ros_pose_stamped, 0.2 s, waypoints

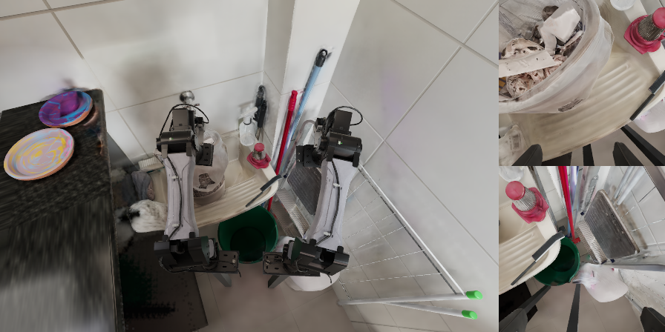R 270 -195 320, 47 0 -89, -1 -100 0, 92. L 282 178 298, 45 -3 -89, -4 -100 1, 57. Camera -150 3 939, 53 1 -85, 3 -100 0
right_pose: {position: {x: 0.2698, y: -0.1950, z: 0.3201}, orientation: {x: 0.971, y: -0.004, z: 0.240, w: 0.000}}
right_gripper: {position: 0.0920}
left_pose: {position: {x: 0.2818, y: 0.1777, z: 0.2982}, orientation: {x: 0.972, y: -0.017, z: 0.233, w: 0.010}}
left_gripper: {position: 0.0567}

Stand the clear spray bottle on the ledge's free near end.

left_pose: {position: {x: 0.3113, y: 0.1576, z: 0.3004}, orientation: {x: 0.948, y: -0.033, z: 0.316, w: -0.008}}
left_gripper: {position: 0.0556}
